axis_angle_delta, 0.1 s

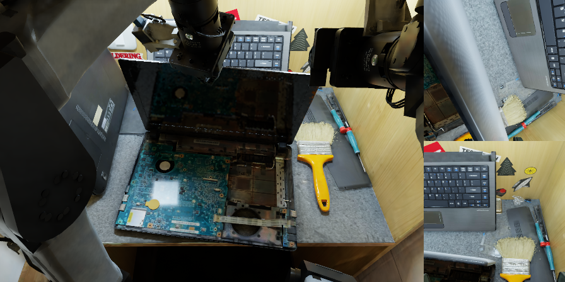R 279 -199 302, 83 1 -55, 0 -100 -1, 92. L 330 -8 236, 33 -15 -93, 86 -36 36, 30. Camera -80 -2 550, 64 -1 -77, -1 -100 1

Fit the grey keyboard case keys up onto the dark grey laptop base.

right position: 0.0 0.0 0.0
left position: -4.0 0.6 -0.4; rotation: 0.48 0.87 0.07 3.4; gripper: 2.0
